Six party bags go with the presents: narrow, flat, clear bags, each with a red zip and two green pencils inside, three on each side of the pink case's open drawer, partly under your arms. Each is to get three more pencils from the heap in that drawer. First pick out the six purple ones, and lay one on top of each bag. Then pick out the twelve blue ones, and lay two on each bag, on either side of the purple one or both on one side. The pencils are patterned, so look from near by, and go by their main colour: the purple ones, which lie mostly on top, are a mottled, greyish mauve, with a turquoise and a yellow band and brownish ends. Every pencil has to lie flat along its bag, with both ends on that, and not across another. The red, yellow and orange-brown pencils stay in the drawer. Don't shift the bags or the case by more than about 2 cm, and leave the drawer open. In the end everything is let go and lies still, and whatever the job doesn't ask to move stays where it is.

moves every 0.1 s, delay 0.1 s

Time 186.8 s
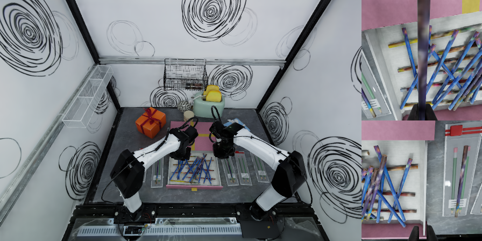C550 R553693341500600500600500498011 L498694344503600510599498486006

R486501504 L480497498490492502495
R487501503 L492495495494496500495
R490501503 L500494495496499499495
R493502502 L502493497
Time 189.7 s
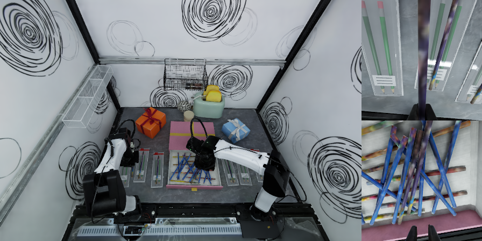C550 R529700328502600502596499473015 L431701333501600497599499516006

R492524497506520498500 L457535496503508501495
R495522500505515498500 L475536500502509501495
R498521501505511498500 L487533503503509502495
R500518503504507499500 L495526505503507502495
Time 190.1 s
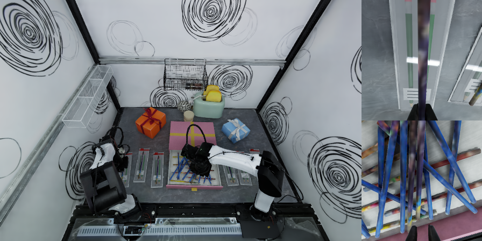C550 R525706325504600504591498458015 L418711331502600497599499515006

R502517503503505499500 L497522504503505502495
R503515504503503499500 L497517503503504502495
R504514503503502498500 L498515501502503501495
R505511503502501498500 L499511501501503501495
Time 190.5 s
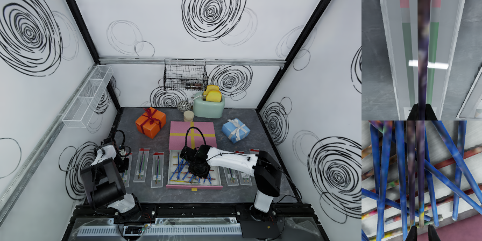C550 R524709325503600505589500454015 L417716332501600499599500512006

R505508503502501498500 L500508500
R506507503502500497500 L501506499
R506506502502500497500 L501505498
R507506502502500497500 L502505497
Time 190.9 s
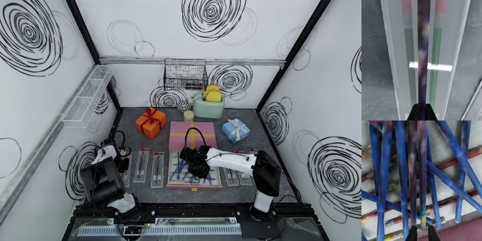C550 R524710325503600506588500453015 L416717332500600500599500512006

R506505502502500497500 L502505497
R506505502 L502504497
R504503502 L501503498
R502502501
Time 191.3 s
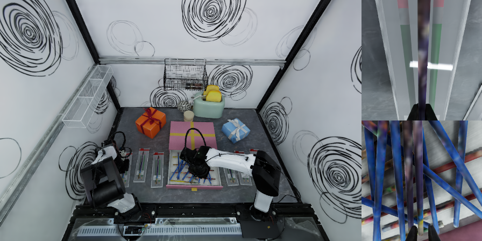C550 R525711325505600507588499453015 L417719332500600500599500510006

hold
hold
hold
hold
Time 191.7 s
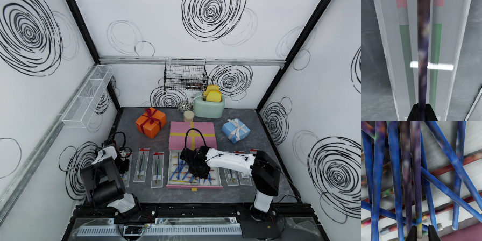C550 R525712326506600507588498453015 L417719332500600500600500509006

hold
R500504499
R500508498
R500509498
R500509498
R499507499
R499507500
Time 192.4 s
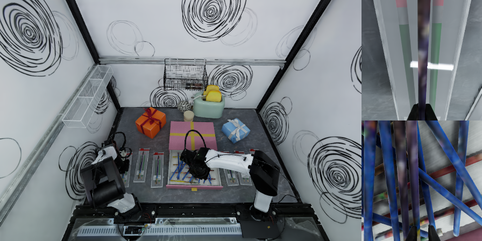C550 R526715325506600507588498453015 L417719331500600500600500509006

R499506499
R500504499
hold
hold
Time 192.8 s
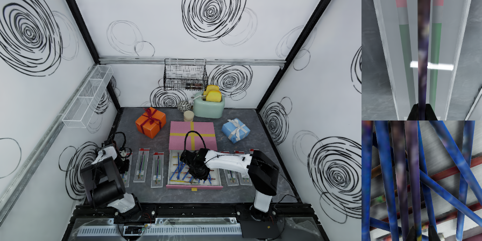C550 R525716325506600507588498453015 L417719331500600500600500509006

hold
R500500499500500501485 L500499500500500500514
R500500499500500501485 L500499500500500500505
R500500499500500501495
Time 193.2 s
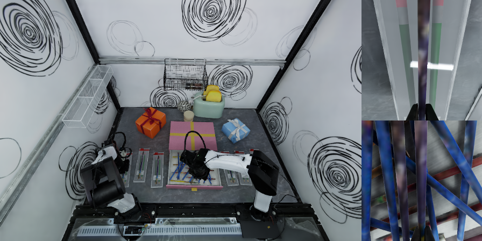C550 R525716325506600508588498453006 L417719331500600500600500509011

R500499499500500501495
R500499499500500500495
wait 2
R500496500 L500493500
R500493500 L500486500
